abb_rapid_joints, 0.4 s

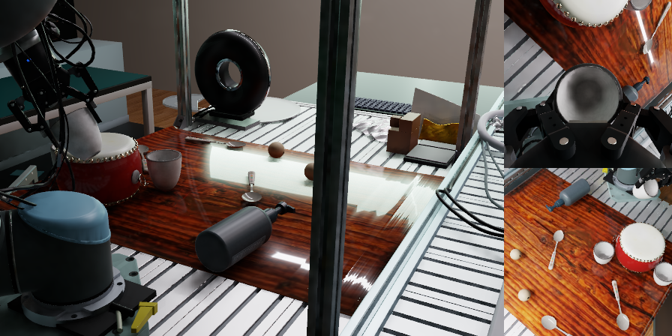R joints 49 -120 115 -78 -116 0, 184 150 192, 25 -38 -89, 72 -54 43, 76. Camera -516 -587 507, 81 45 -37, 49 -87 0
MoveAbsJ [48.8,-119.8,114.8,-78.0,-115.8,0.1], vmax, fine, tool0;
g_MoveTo 76.1;

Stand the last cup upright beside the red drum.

MoveAbsJ [37.5,-134.3,136.6,-105.7,-102.3,12.7], vmax, fine, tool0;
g_MoveTo 35.4;
